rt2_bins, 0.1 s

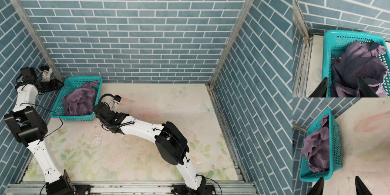R 369 159 170, 75 37 -54, -7 -77 -63, 51. L 551 477 186, 73 -22 -65, -5 -96 27, 51. Camera -134 -60 880, 65 -1 -76, 0 -100 1

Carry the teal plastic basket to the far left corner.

0 129 128 128 128 129 128 118 128 128 127 128 128 128 116
